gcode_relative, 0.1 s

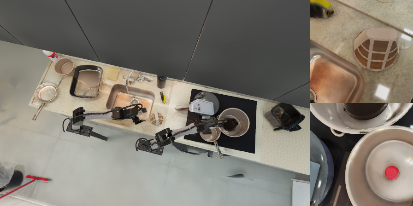R 260 -706 162, 31 -47 -83, -94 -28 -20, 91. L 218 -192 143, 33 -58 -74, -87 -50 0, 93. Camera -70 -366 1477, 29 7 -95, 24 -97 0

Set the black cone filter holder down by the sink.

T1 G91 G1 X2.0 Y-14.1 Z-2.8 A-1.8 B-0.1 C1.7 S90.8
T2 G91 G1 X-0.8 Y-5.4 Z-2.1 A-0.1 B-0.1 C-0.4 S93.2
